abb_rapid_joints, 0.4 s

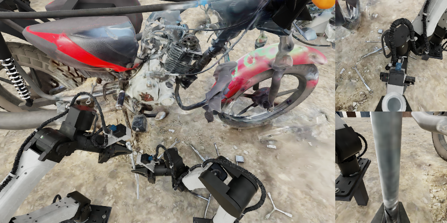R joints 49 98 29 55 -43 -10, 168 91 310, -6 98 -18, 100 6 1, 11. L joints -22 56 69 -62 43 39, 166 90 491, 19 -81 -55, -98 -22 -2, 15. Camera -111 -57 1040, 64 4 -76, 10 -99 3
T_ROB_R: MoveAbsJ [49.3,98.0,28.8,55.0,-43.1,-10.2], vmax, fine, tool0;
T_ROB_R: g_MoveTo 11.2;
T_ROB_L: MoveAbsJ [-21.9,55.8,69.3,-62.3,42.9,39.3], vmax, fine, tool0;
T_ROB_L: g_MoveTo 15.4;

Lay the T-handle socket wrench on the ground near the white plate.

T_ROB_R: MoveAbsJ [49.4,98.2,28.9,54.2,-42.7,-10.3], vmax, fine, tool0;
T_ROB_R: g_MoveTo 0.0;
T_ROB_L: MoveAbsJ [-21.6,55.6,68.9,-61.9,44.1,39.2], vmax, fine, tool0;
T_ROB_L: g_MoveTo 51.5;
